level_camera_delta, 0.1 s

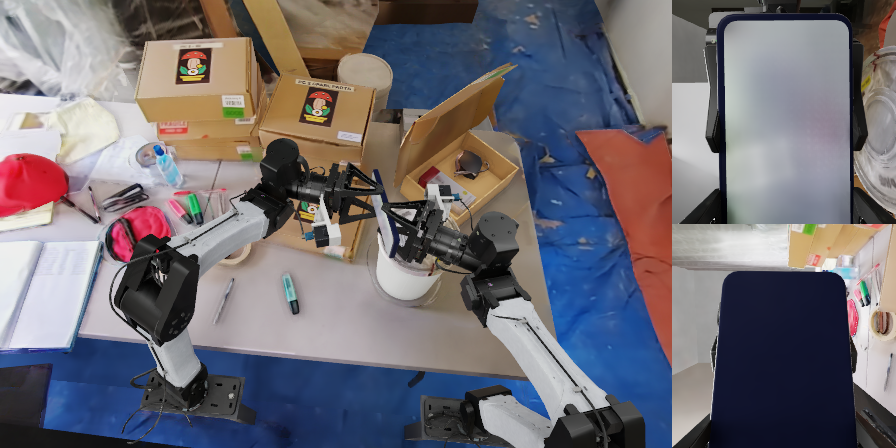R 102 608 366, -90 1 44, 1 100 -1, 76. L 82 608 407, 97 -1 -24, 1 100 1, 75. Camera 916, 1 86 51, 100 -2 0

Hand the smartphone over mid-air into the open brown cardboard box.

R500500500500500500486 L500500500500500500487
